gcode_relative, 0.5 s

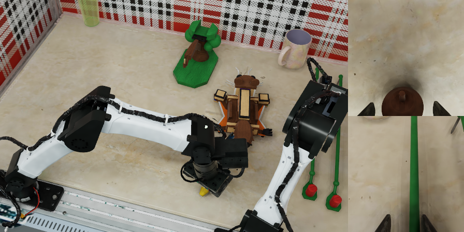R 486 -421 28, 77 4 -63, 4 -100 -2, 35. L 143 -167 32, 21 -10 -97, -41 -91 1, 68. Camera -397 -216 952, 62 17 -77, 27 -96 0

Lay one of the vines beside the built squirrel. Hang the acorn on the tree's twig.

T1 G91 G1 X0.0 Y0.0 Z0.0 A-0.1 B-0.3 C0.1 S33.7
T2 G91 G1 X0.3 Y-0.1 Z0.2 A0.0 B0.0 C0.0 S68.4
